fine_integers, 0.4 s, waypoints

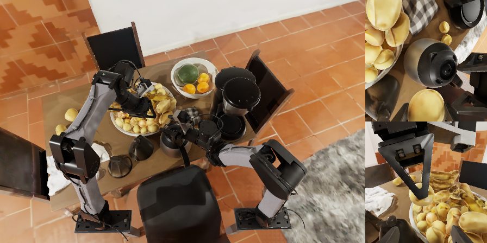R 327 58 193, 49 87 -4, 87 -49 -2, 61. L 356 125 207, 0 -54 -84, -37 -78 50, 38. Camera -103 4 934, 51 -1 -86, -2 -100 0
32656,5803,19291,-16150,-9273,-15382,6051,35596,12483,20729,25350,-4828,1425,3765

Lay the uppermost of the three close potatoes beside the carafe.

32815,6320,20334,-15735,-9367,-15499,6142,35414,11696,21218,24901,-5050,1448,0
